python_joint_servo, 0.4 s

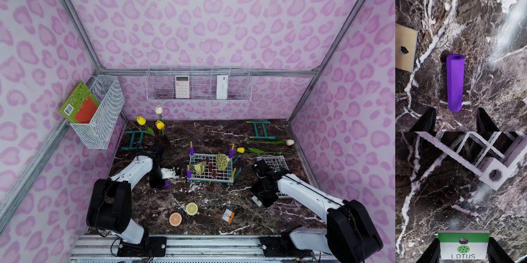R joints 22 78 43 -53 -1 76, 186 -225 50, 1 1 -100, -80 -60 -1, 49. L joints -9 92 58 -55 -1 66, 266 262 54, 0 0 -100, -97 -26 0, 43. Camera -81 59 886, 63 1 -77, 0 -100 -1
right.servo_j([0.393, 1.359, 0.746, -0.934, -0.009, 1.326])
right.gripper.move(0.049)
left.servo_j([-0.158, 1.612, 1.007, -0.953, -0.009, 1.153])
left.gripper.move(0.043)

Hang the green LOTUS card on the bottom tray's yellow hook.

right.servo_j([0.393, 1.352, 0.753, -0.944, -0.009, 1.326])
right.gripper.move(0.044)
left.gripper.move(0.044)
